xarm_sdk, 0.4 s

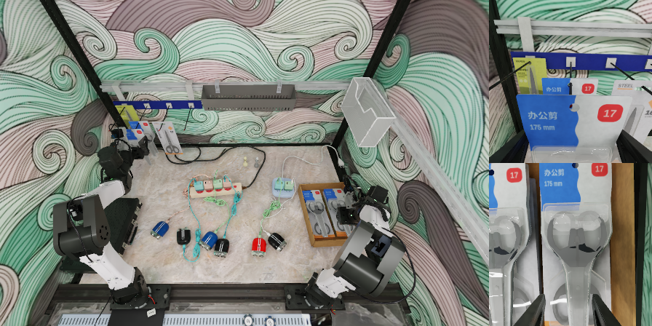R 275 -472 71, 39 0 -92, 0 -100 0, 46. L 535 402 272, 100 1 -1, 1 -100 2, 84. Camera -108 -69 883, 64 1 -77, 0 -100 -1
right.set_servo_cartesian([275.3, -471.9, 71.0, 179.8, -22.8, 0.1])
right.set_gripper_position(405)
left.set_servo_cartesian([535.1, 402.4, 272.1, 107.7, -88.7, 72.8])
left.set_gripper_position(745)

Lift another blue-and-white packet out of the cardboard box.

right.set_servo_cartesian([281.0, -478.8, 66.8, 176.9, -27.3, 2.5])
right.set_gripper_position(407)
left.set_servo_cartesian([545.6, 404.9, 260.2, 129.9, -87.9, 50.5])
left.set_gripper_position(697)
